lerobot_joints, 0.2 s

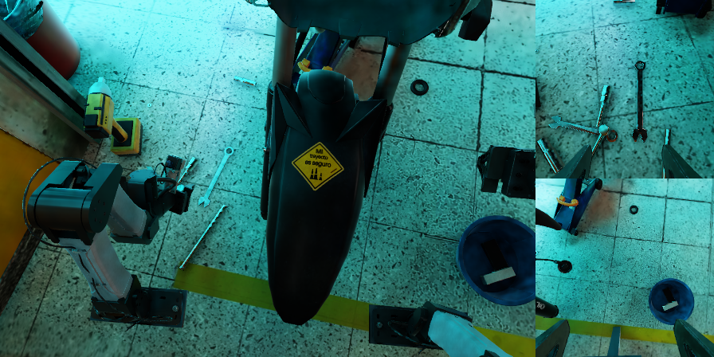R joints -14 76 99 -84 -6 -11, 272 -360 591, 49 -2 -87, -3 -100 0, 92. L joints 0 119 17 52 11 14, 311 280 191, 64 -19 -75, -29 -96 -1, 63. Camera 57 -8 1165, 28 5 -96, 7 -100 -3
{"right_j1.pos": -13.6, "right_j2.pos": 76.1, "right_j3.pos": 99.2, "right_j4.pos": -84.0, "right_j5.pos": -5.8, "right_j6.pos": -10.7, "right_grip.pos": 100, "left_j1.pos": 0.1, "left_j2.pos": 118.9, "left_j3.pos": 17.0, "left_j4.pos": 52.5, "left_j5.pos": 10.8, "left_j6.pos": 13.5, "left_grip.pos": 68}

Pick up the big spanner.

{"right_j1.pos": -13.6, "right_j2.pos": 76.1, "right_j3.pos": 99.2, "right_j4.pos": -84.0, "right_j5.pos": -5.8, "right_j6.pos": -10.7, "right_grip.pos": 100, "left_j1.pos": -1.0, "left_j2.pos": 133.9, "left_j3.pos": 19.9, "left_j4.pos": 64.9, "left_j5.pos": 13.1, "left_j6.pos": 14.1, "left_grip.pos": 67}
